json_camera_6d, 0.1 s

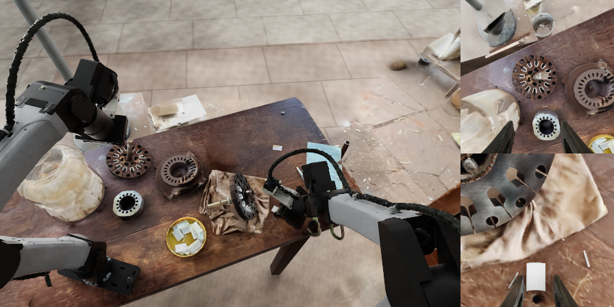R 145 163 801, -42 25 87, 54 -70 46, 32. L -292 -44 691, -11 15 98, 99 10 9, 49. Camera 772, 0 -55 -83
{"right": {"position": [0.145, 0.163, 0.801], "rotation": [-0.724, -0.670, -0.162, 0.544, -0.700, 0.462], "gripper": 0.032}, "left": {"position": [-0.292, -0.044, 0.691], "rotation": [0.087, -0.983, 0.162, 0.991, 0.103, 0.090], "gripper": 0.049}}

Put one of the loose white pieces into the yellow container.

{"right": {"position": [0.149, 0.171, 0.806], "rotation": [-0.732, -0.667, -0.138, 0.545, -0.695, 0.468], "gripper": 0.026}, "left": {"position": [-0.292, -0.044, 0.691], "rotation": [0.087, -0.983, 0.163, 0.991, 0.103, 0.090], "gripper": 0.050}}
